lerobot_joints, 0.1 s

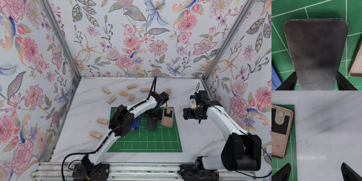R joints 0 81 57 -49 1 0, 299 -304 108, 30 -1 -95, 1 -100 1, 86. L joints -49 143 128 -74 2 -36, 318 -61 32, -1 -2 -100, -22 -97 2, 71. Camera -140 57 897, 64 0 -77, 0 -100 0
{"right_j1.pos": -0.2, "right_j2.pos": 80.6, "right_j3.pos": 57.2, "right_j4.pos": -49.2, "right_j5.pos": 1.3, "right_j6.pos": -0.5, "right_grip.pos": 91, "left_j1.pos": -48.6, "left_j2.pos": 143.3, "left_j3.pos": 127.7, "left_j4.pos": -74.1, "left_j5.pos": 1.8, "left_j6.pos": -35.9, "left_grip.pos": 75}

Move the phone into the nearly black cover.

{"right_j1.pos": -0.2, "right_j2.pos": 80.6, "right_j3.pos": 57.2, "right_j4.pos": -49.2, "right_j5.pos": 1.3, "right_j6.pos": -0.5, "right_grip.pos": 91, "left_j1.pos": -48.7, "left_j2.pos": 144.0, "left_j3.pos": 127.7, "left_j4.pos": -74.1, "left_j5.pos": 1.5, "left_j6.pos": -35.8, "left_grip.pos": 72}
